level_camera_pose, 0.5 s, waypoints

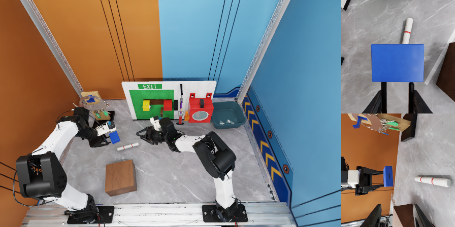R -172 749 470, -93 29 22, 32 94 11, 45. L -357 757 445, 32 92 21, 47 4 -88, 43. Camera 888, -1 77 64, 100 1 0
R457687367407529522532594511045 L411689361532592521547504412043

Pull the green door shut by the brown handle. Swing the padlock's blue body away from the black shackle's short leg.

R450685363400508499508600501045 L420687360543590505513499401036
